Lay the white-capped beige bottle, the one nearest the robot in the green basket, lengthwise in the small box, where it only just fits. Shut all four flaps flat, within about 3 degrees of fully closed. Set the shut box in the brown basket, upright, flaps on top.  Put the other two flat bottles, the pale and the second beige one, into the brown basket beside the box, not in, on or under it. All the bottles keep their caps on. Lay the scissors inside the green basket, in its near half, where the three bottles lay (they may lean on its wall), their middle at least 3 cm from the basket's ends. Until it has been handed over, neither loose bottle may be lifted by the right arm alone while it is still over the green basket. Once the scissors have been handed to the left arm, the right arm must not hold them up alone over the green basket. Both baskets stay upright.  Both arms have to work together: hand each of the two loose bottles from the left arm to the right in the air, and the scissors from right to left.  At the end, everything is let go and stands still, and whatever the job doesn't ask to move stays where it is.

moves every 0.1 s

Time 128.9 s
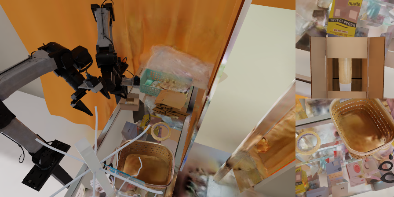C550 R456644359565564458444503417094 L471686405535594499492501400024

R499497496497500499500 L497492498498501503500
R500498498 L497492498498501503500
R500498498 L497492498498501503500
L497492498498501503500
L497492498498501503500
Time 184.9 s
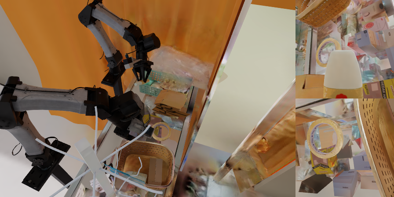C550 R490668349546587516457537418059 L492668412501554416425556535031

R503471543532502484500 L491471479476515479490
R502471543533500484500 L491471480476516478490
R502469542533496485500 L491471482477517477490
R501469541533493485500 L490472483477517476490
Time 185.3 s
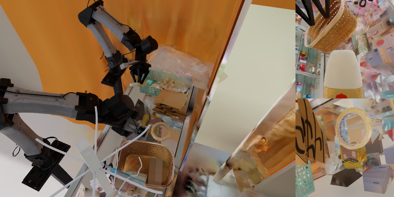C550 R488667358554576536458561433059 L489666405494538408437571533031

R502467539532490486500 L490473484477518476490
R501467536532488486500 L489476485478518476490
R500466534531485486500 L489476485478518475490
R499465531531484486500 L488476486478517475490
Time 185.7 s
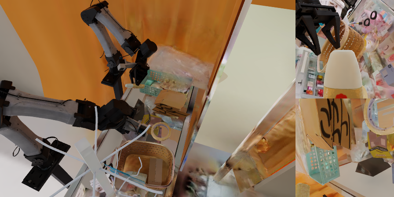C550 R487666366554561558467579448059 L485664400482524404453583529031

R498464530530482486500 L488476486477517474490
R497465529529480486500 L488476485477517474490
R495469527528479487500 L489476483478516474490
R493473526528478489500 L489475482478515474490
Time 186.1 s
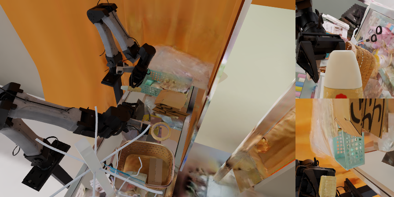C550 R487662371549540578479592466059 L481662394468512406471593521031

R492474524525480489500 L492477482480513476490
R492472521521482489500 L496478483482509478490
R493472517517485489500 L499478485484506481490
R493473513514487490500 L503476487486504482490
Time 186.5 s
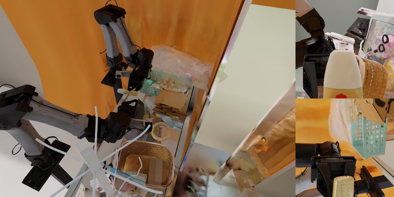C550 R486659375540522589486597482059 L478661388458506410485598513031

R493478511512489492500 L504477488487503484490
R493482508509491494500 L505480492490501487490
R493483509510490494500 L505484495492499490490
R492483510512489493500 L505485498493498491490
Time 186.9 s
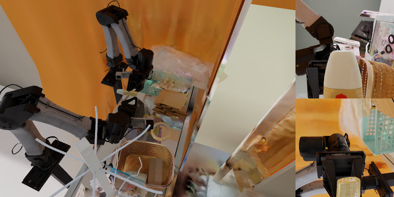C550 R486657377536513592490599490059 L478659386455504411491599509031

R491485512514487493500 L505486498494498492490
R490485511512488493500 L505486498494498493490
R490481508508490492500 L505487498494498493490
R490479505505493492500 L505487498495498493490
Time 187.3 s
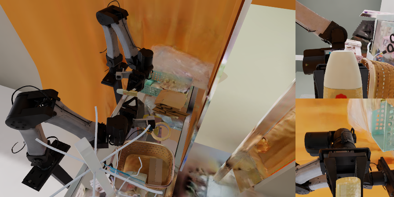C550 R485657378531504595491600499059 L478659386455503411493599507031

R491482504503494493500 L505488498495498494490
R492486504502495495500 L505488498496498495490
R492489504502495496500 L505487498495498494490
R493490504501495496500 L506487498495497495490
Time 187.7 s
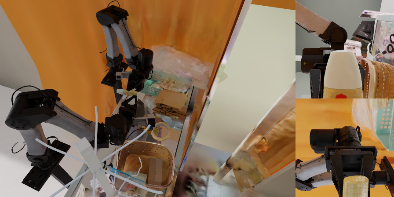C550 R485655378530502595493600500059 L478659386454503411493600507031

R493491504501495496500 L506487498496497495490
R493492503501496496500 L506488498496497495490
R494492503501496496500 L506488498496497495490
R494492503501496496500 L506488498496497494490
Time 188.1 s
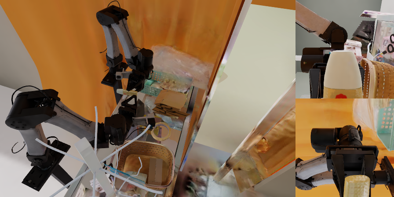C550 R485655378530502596494600500059 L478659386454503411493600507031

R494492503501496497500 L506488498496497494490
R493493504501496497500 L506487498496497494490
R494493504501496497500 L506486498495497494490
R494493503501496497500 L506485498495497494490
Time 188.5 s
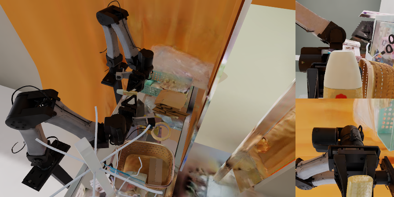C550 R485655378530501596494600500059 L478660386454504411493599508031

R494493503501496497500 L506485498495497494490
R494493503501496497500 L506485498495497494490
R493494504501496497500 L506485498495497494490
R494494503501496497500 L506485498495497494490
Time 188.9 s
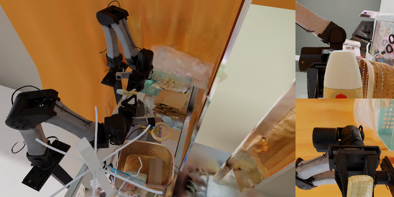C550 R485654378530501596494600501059 L478660386454504411493599508031

R494494503500496497500 L506485498495497494490
R494494503500496498500 L506485498495497494490
R494495504500496498500 L505486498495497494490
R494494504500496497500 L504489499496498496490
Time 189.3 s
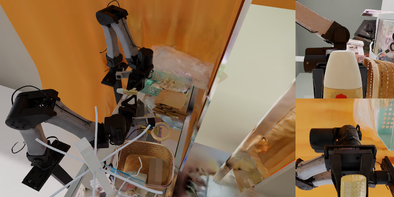C550 R485655378530501596494600501059 L478658386455503411496600506031

R494494503500496497500 L503493499498498497490
R494494503500496497500 L503496499
R494493503500496497500 L503497499
R494493503501496497500 L503498500
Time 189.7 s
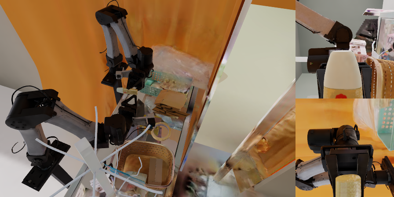C550 R485655378530501596494600501059 L478656386455502411498600504031

R494493503501496497500 L503499500
R494493503500496496500 L502499499
R494493504500496497500 L502499499
R494493504500496497500 L502499499
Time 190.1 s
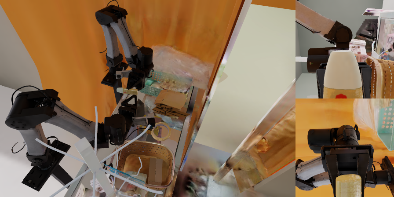C550 R485655378530501596493600501059 L478656386455502411497600504031

R494495513500496497515 L503499500
R494495520500496496515 L503499500
R495496525501496496508 L502499500
R497496521501497496500 L502499499
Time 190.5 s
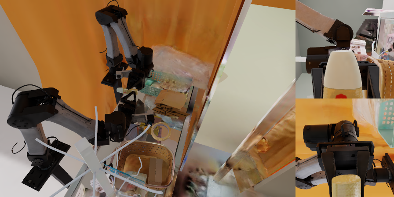C550 R483656383527502596493600500073 L478656386455502411498600504031

R500494516501499496500 L502499499
R502490514501499495500 L502499499
R501488514501499495500 L503499500
R501488515501498495500 L503499500
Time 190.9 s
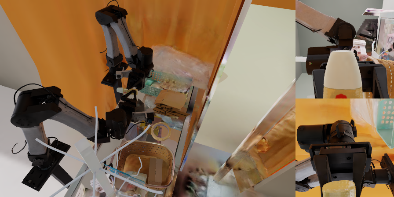C550 R483657386527502596492600500073 L478656386455502411498600504031

R502488514501499495500 L503499500
R502489514501499495500 L502499499
R502490513501499495500 L502499499
R502489511501498495500 L502499499
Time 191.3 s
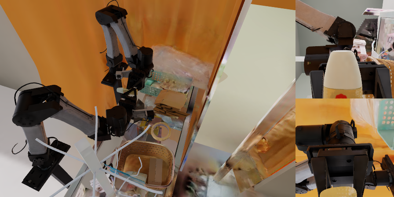C550 R483657389528502596492600500073 L478656386455503411498600504031

R502489508501498495500 L502499500
R501488506501498495500 L502499500
R500489506501498496500 L501499500
R499489506501498496500 L501499499
R499489506501498496500
R499489506501498496500 L502499500
R499489506501498496500 L502499500
R499489506501497496500
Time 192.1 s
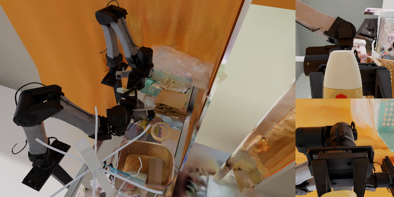C550 R484657389528502596493600500073 L478656386455503411498600504031

R499489506501497496500
R499489506501497496500
R498489506501497496500
R498489506501497496500
R498491505501497496500
R498492505501498497500
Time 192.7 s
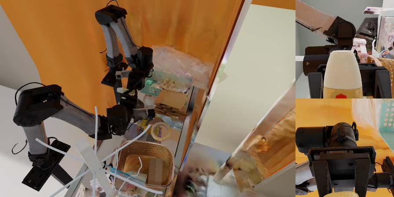C550 R484656390528502596494600500073 L478656386456503410498600504031

R498492504501498497500
R498492504501498497500
R498492504501498497500
R498492504501498497500
R498492504501498497500
R498492504501498497500
R499493502501498497500
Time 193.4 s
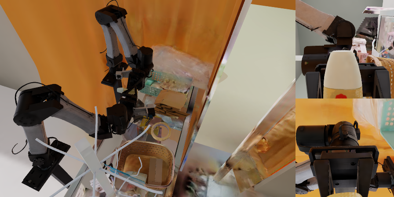C550 R484655391527501596495600500073 L479656386456503410498600504031

R499495501
R499496500
R499497500
R499498500
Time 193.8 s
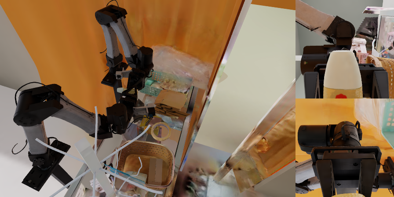C550 R484655391527501596496600500073 L479656386456503410498600504031

R499497500500499499460
R499498500500499499460
R499498500500499499464
R498501500500499501485
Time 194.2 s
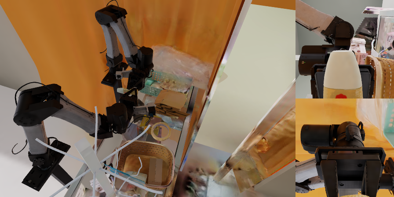C550 R484654391527500596497600501033 L479656386456503410498600504031

R498502500500499501487
R498502500500499501488
R498502500500499501488
R498502500
R498502500
R498502500
R498501500
R498501500
R498501500
R498502500
R498501500
R498502500
R498502500
R498502500
R498502500
R498502500
R498502500
R498502500
R498502500
R498502500
R498502500
R498502500
R498502500
R498502500
R498502500
R498502500
R498502500
R498502500
R499502500 L500500500499500500529
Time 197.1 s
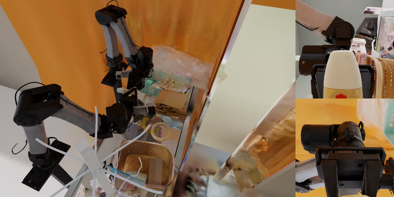C550 R484654391527500596497600501032 L478656386456503410498600504035

R499502500 L500499500499500500529
L501501500501500501520
R504498500 L502507499504499506500
R505498500 L502508499505499506500
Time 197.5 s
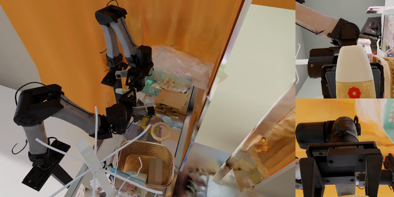C550 R483655391524500597496600501032 L478654386455501411504600499059

R505498500 L502508499505499506500
R503499487498504500490 L508508513505494509500
R501499475496505500490 L512507527506490512500
R499499472495505500490 L514507532506488513500
R503497472490508499490 L510504525507491519500
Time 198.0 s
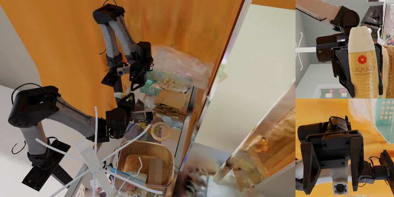C550 R481657385525505597491600498032 L482652393465500406503600498060

R507492477487509497490 L505509514510495528500
R509491481483511496490 L504514507512496536500
R514492482481512496490 L505515504513496539500
R517495481479514496490 L506515503513496541500
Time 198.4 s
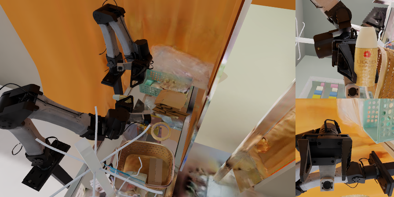C550 R481657381529517594488598485032 L483651395467497406485599502060

R518498478478515497490 L509514502513495542500
R516499477477515498490 L510515501513495543500
R516497477477515497490 L511515501514494543500
R516495476476514497490 L511515501514494543500
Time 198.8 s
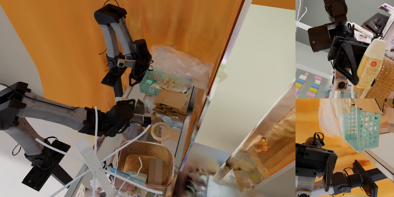C550 R483660378537535586483593469032 L483650396471494405459591507060

R516494476476514496490 L511515501514494543500
R515493475476513496490 L511515501513494544500
R514493474476513496490 L511517501513493544500
R513492473475512496490 L511517501513493544500
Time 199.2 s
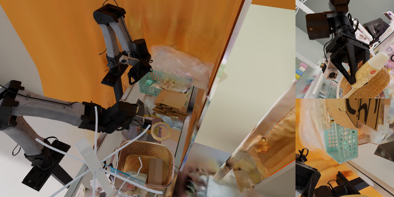C550 R486662372543552574476585454032 L485650396476493403436576511060

R513490473475511496490 L511516502513493544500
R513489473474509496490 L512517502513494544500
R512489472474508496490 L512519501514494544500
R512492470474507497490 L512521501514494545500
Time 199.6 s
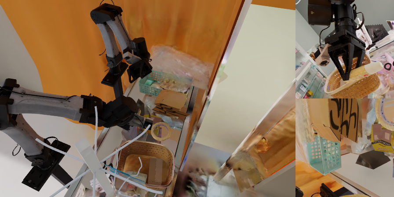C550 R489662367547566559472574440032 L486649397481493402418555512060

R511496468473506499490 L511520501513494545500
R511500467473505501490 L512521502513494545500
R510501466473504501490 L512522502513495545500
R509500464473502502490 L511522503512495544500
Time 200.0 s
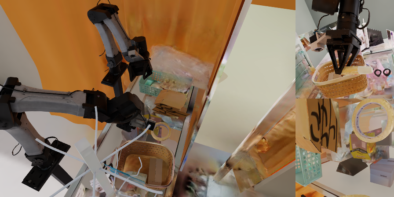C550 R491664360545578544467560427032 L487648397486494401405529512060

R508499463473501502490 L510521502511496544500
R509498461473500502490 L509521503510496543500
R507498460472499502490 L508520503509497543500
R506498458473497503490 L507519504509497543500
